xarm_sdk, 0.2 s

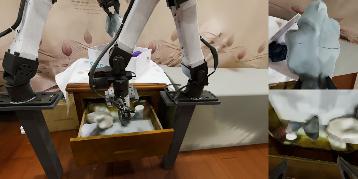R 69 -31 185, 44 -7 -89, -10 99 -13, 89. L 364 3 521, 35 -33 -88, 19 -89 41, 33. Camera -410 -2 523, 86 -14 -49, -13 -99 6
right.set_servo_cartesian([69.4, -30.7, 184.8, -171.7, 25.5, -170.8])
right.set_gripper_position(823)
left.set_servo_cartesian([363.7, 3.0, 521.3, 155.1, -14.6, 18.5])
left.set_gripper_position(304)

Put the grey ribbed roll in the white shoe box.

right.set_servo_cartesian([88.2, -35.6, 151.4, -170.6, 24.6, -169.9])
right.set_gripper_position(820)
left.set_servo_cartesian([359.4, 6.5, 492.4, 156.3, -13.4, 18.7])
left.set_gripper_position(259)
